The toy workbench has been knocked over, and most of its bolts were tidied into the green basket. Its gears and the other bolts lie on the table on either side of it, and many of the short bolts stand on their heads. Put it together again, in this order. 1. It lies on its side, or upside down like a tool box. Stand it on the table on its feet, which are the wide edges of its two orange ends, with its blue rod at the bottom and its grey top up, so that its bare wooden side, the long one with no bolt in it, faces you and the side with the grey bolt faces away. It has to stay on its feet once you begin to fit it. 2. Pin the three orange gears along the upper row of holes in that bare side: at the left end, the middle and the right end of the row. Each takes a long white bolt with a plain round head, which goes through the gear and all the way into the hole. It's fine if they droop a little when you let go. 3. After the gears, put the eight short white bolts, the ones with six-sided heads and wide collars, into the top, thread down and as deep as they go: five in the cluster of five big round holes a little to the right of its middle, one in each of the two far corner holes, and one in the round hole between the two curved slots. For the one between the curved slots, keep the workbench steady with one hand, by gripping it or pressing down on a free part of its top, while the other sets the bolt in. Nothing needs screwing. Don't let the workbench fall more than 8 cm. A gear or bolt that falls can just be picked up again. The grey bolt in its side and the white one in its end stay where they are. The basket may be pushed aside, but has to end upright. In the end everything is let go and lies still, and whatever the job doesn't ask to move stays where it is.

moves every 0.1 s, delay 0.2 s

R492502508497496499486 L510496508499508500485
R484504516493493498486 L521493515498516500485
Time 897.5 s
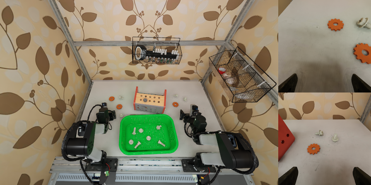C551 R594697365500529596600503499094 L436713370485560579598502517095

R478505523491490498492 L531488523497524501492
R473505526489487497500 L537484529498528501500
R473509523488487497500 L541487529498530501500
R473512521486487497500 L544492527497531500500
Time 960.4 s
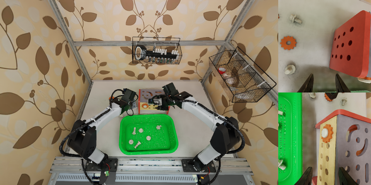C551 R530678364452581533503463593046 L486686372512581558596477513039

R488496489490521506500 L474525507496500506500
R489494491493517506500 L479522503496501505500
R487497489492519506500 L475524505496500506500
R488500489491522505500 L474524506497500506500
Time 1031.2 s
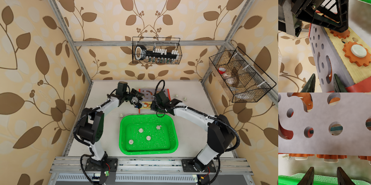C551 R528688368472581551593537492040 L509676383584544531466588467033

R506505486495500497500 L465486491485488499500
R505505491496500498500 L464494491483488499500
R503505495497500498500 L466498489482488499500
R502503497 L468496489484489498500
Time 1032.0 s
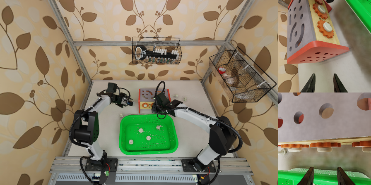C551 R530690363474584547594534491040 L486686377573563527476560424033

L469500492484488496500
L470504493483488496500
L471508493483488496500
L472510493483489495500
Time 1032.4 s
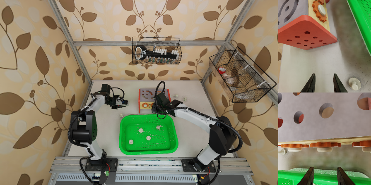C551 R530690363474584547594534491040 L474690373569569523489541410033

L475509491485489495500
L480507491487490495500
L486504492490492495500
L491503494493494495500
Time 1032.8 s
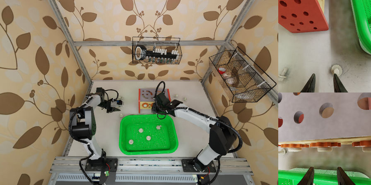C551 R530690363474584547594534491040 L464699369567572515503518402033

L493501496496495496500
L495499498498496496500
L496496501500497496500
L497495503501497497500
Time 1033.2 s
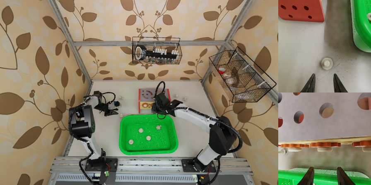C551 R530690363474584547594534491040 L460704364568573511511505401033

L498495503501498497500
L498494503502498497500
L498495504502498497500
L498495504502498497500
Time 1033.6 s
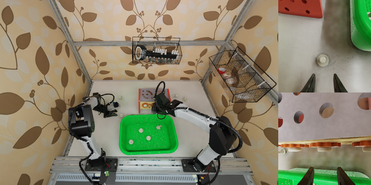C551 R530690363474584547594534491040 L458706362568573509514499401033

L499493506503498497500
L500491508504499498500
L501489508505500498500
L502488509506500498500
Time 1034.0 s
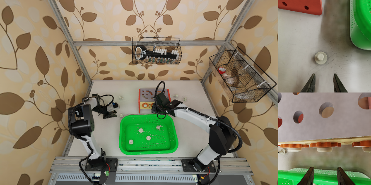C551 R530690363474584547594534491040 L457708361568573508516496401033

L502488509506500498500
L502489509506500498500
L501489509506500498500
L502489509506500498500
L502489509506500498500
L501489508505500498500
L501490507504500498500
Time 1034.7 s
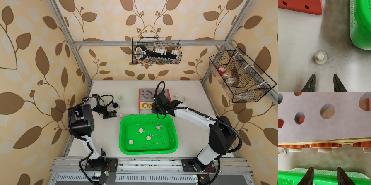C551 R530690363474584547594534491040 L457707361568573508516496401033

L501492504503500499500
L501495502
L500497500
hold
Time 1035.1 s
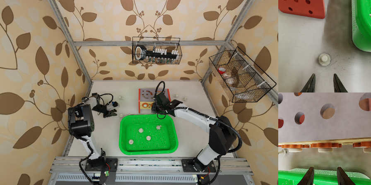C551 R530690363474584547594534491040 L457705363569571511516499401033

hold
hold
L508508500
L514513501
L518517501500501500500
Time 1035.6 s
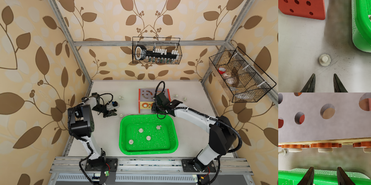C551 R530690363474584547594534491040 L457705364570571511516500401033

L516517498
L513517499
L510517499
L510517498
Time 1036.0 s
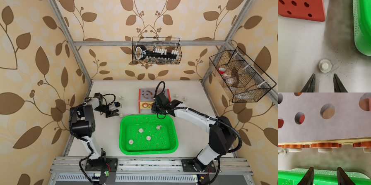C551 R530690363474584547594534491040 L461707364569571512515501401033

L511518497497500500500
L510518496496500500500
L510519496496500500500
L509520495496499500500
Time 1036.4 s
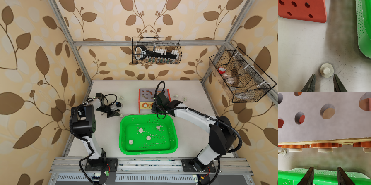C551 R530690363474584547594534491040 L464708365569571513516503401033

L508521495495500500500
L506519494495500500500
L503517495496500500500
L503516495496500500500
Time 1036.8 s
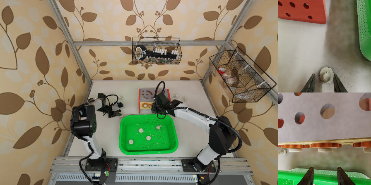C551 R530690363474584547594534491040 L466710366570571514516503401033

L503516494495500500500
L503516493495500500500
L502514493495500500500
L501509495
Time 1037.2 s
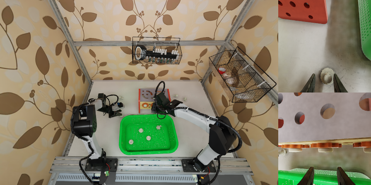C551 R530690363474584547594534491040 L466711366570571513516503401033

L500503499
hold
hold
R500485502497498503500 L500501500500500500467
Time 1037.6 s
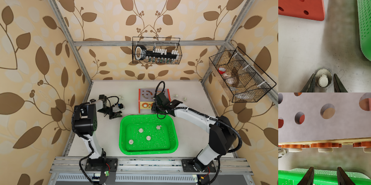C551 R530690363474584547594534491040 L466713364570571511516500401033

R500470505493495505500 L500501500500500500467
R501473504494496505500 L500501500500500500488
R504474501491494504500 L499501499500500501489
R505481493486492503500 L499501499500500501489
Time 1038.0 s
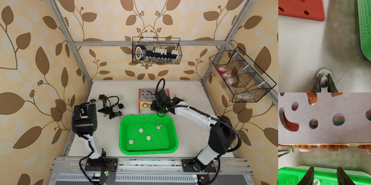C551 R527683365468583546592539493040 L466713365570571511516500401012

R503481494485491503500 L495486498501500501489
R503484494487491504500 L490472497503500501490
R504493491487491503500 L487458497504500501490
R504502488488493501500 L488458500506501501490
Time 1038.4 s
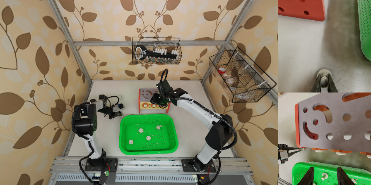C551 R527672369460583540589545494040 L466713364570571511516499401012

R502501492488492503500 L500459504515503500490
R501500495487492506500 L513465502521505499490
R499498499487491508500 L522467500526507498490
R498499500486490510500 L526465504530508497490
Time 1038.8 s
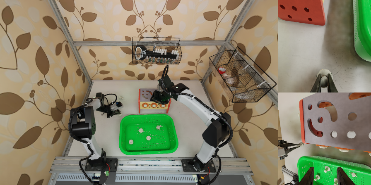C551 R526669369455584530587549496040 L464705364569571514516504401012

R497500497486490511500 L526463510533507496490
R496499496486489512500 L525463513534507495490
R496498495486490513500 L525463514534507494490
R495497496487490514500 L526461515534507493490
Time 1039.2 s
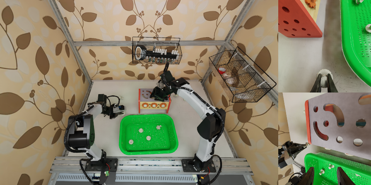C551 R525668373445581519582557496040 L472700361572566524508526404012

R495497496487490514500 L526459514535508492490
R494496496487490515500 L526457513535508492490
R494495496487491516500 L526455513536508491490
R495495495487491516500 L526454513536509491490
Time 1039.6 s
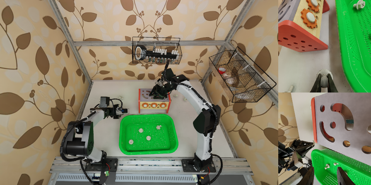C551 R523667375434574507574567496040 L480695362577555533503549413012

R495494495487492517500 L526453512536509491490
R495493497487492517500 L526451511537509491490
R495493497488493518500 L526451509536510490490
R495492498488493518500 L525452508536510490490
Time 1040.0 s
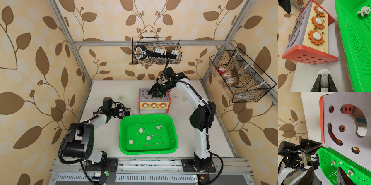C551 R521665378423564497564576494040 L488689363583540538500569428012

R496492497488494519500 L525454508536510490490
R495490499489494519500 L525458506534510490490
R491491491489495518500 L524458505534510490490
R486492485491495517500 L524457504534510489490
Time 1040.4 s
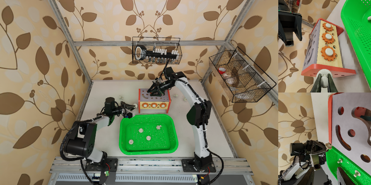C551 R519664380415551489552585491040 L496681364590522537500586449012

R489494484492496512500 L516462503528507491490
R494487486496497509500 L514461503527506491490
R497476489500498508500 L513459503526506491490
R500477490500498507500 L514461504525506492490
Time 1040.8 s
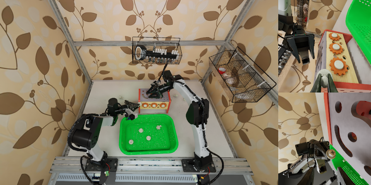C551 R516668380410541483544588484040 L503677364595508531502595468012

R501480489499499505500 L510465504520504493490
R502481489499499504500 L508467504519502494490
R502484490499499504500 L507469504517502494490
R502489494 L508472504516502494490
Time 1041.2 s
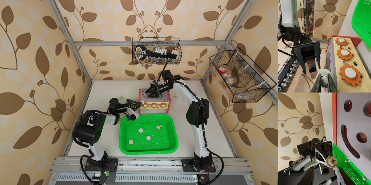C551 R515666379409538483541590485040 L507672364597499525506598482012

R501498496 L507473505516502494490
R501504500 L507473504515502494490
R501506501 L507473504515502494490
R501503501 L505474504513501494490
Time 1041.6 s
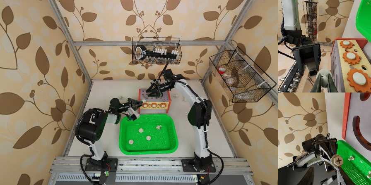C551 R516661377408535482537592486040 L509670364598494521508599491012

R501503501 L502478504511499495490
R501503501 L500480504509498496490
R500503501 L500481505507498496490
R500503501 L500482505507498497490
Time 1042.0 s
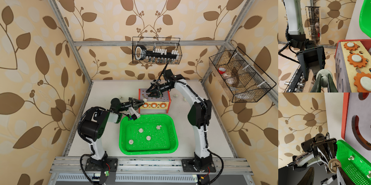C551 R516662377408535482537592485040 L511668364598491517510599497012

R500503501 L500482505506498497490
R500503501 L500485505505498497490
R500503501 L499489503503498498490
R500503501 L499493503502498498490
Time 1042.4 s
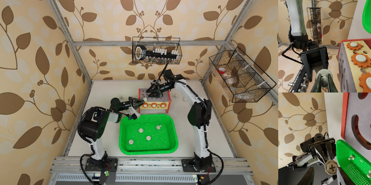C551 R516662377408535482538591485040 L511665364598489516511599500012

R500503501 L499496502
R500503501 L499497502
R500502501 L499498501
R500502501 L500499501
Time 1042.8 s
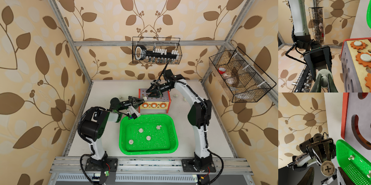C551 R516662377408535482538591485040 L511663365598487517513599503012

R500502501
R500502501
R500502501
R499502501
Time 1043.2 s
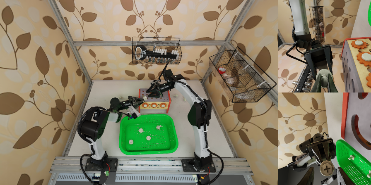C551 R516662377408535482538591485040 L511663365597486518513599503012

R500502501
R500502501
R500502501
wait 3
R497501496
R495502493
R494502490
R494495490
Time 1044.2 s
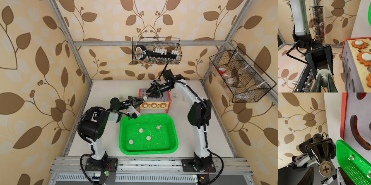C551 R516663377408535481538591484040 L511663365597486518513599503012

R494485489505499501500
R495479489507499502500
R495479488506499502500
R495481486505499501500
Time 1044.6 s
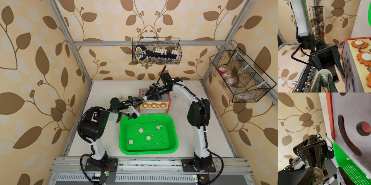C551 R514668375409536480539590480040 L511663365597486518513599503012

R495483488505500501500
R497484490505500501500
R498483492504500501500
R497483492504499502500
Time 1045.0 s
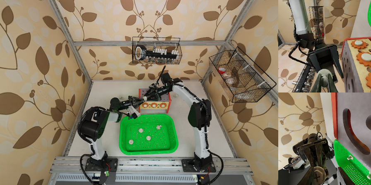C551 R513668373409536480539590481040 L511663365597486518513599503012

R497483492504499502500
R497483492504499502500
R497484492503499502500
R497487493
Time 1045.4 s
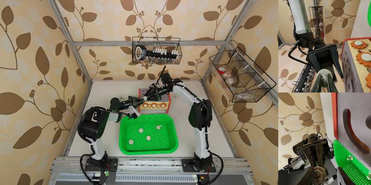C551 R513667373409536481540590482040 L511663365597487518513599503012

R497492494
R498498496
R502503501
R505503504
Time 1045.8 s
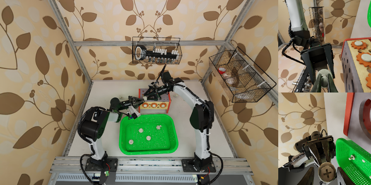C551 R511663371409536481539591486040 L511663365598486517513599503012

R504502504
R502502503
R502502503
R502503503
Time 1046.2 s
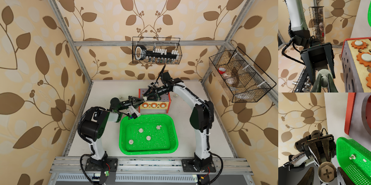C551 R511663370409535480538591486040 L511663365597486518513599503012

R501503502
R500503501
R499503501
R499503501
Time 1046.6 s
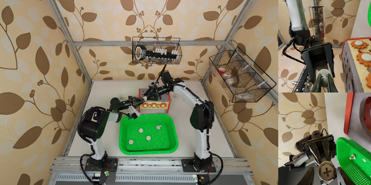C551 R512663371408535480538591485040 L511663365597486518513599503012

R499502500
R499502500
R499503501
R499502500
R500502501
R500502501
R500502501500500499460
R500502500500500499460
R500500500500500500471
R500500500501500500471
R500500500501500500471
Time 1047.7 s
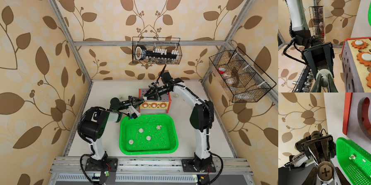C551 R512663371408535480538591485030 L511663365597486518513599503012

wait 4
L500500499500500500523
L500500500500500500523
L500500500500500500518
L500501500
hold
hold
